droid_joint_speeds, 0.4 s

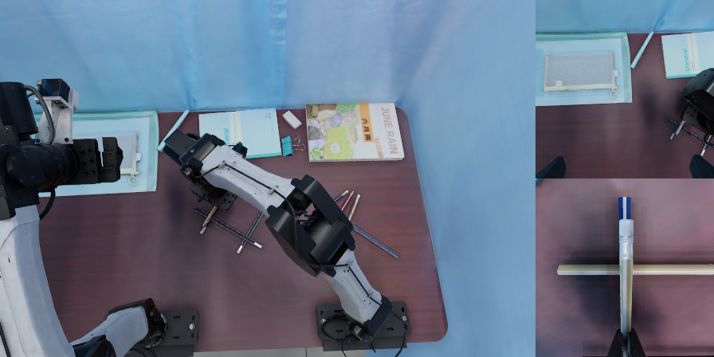R joints 48 127 100 -64 0 80, 284 83 30, 0 0 -100, -53 -85 0, 6. L joints 12 76 99 -84 7 10, 273 267 313, 50 -1 -87, -1 -100 1, 95. Camera 15 -13 867, 35 -2 -93, -4 -100 1

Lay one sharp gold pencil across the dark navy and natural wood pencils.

[0.00, 0.00, -0.01, 0.01, 0.00, 0.00, 1.00, 0.00, 0.00, 0.00, 0.00, 0.00, 0.00, 0.00]
